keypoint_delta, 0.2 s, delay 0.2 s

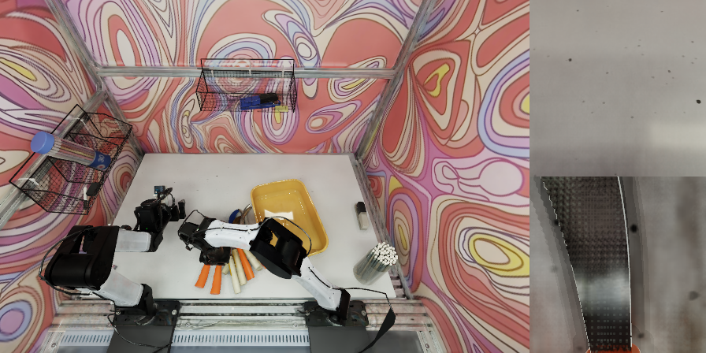R -166 869 308, 2 100 -1, 100 -2 -3, 21. L -378 798 524, -4 45 89, 100 0 4, 93. Camera 883, 0 77 64, 100 0 0

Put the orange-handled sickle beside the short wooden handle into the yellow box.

R500423500518499497477500498 L500500500
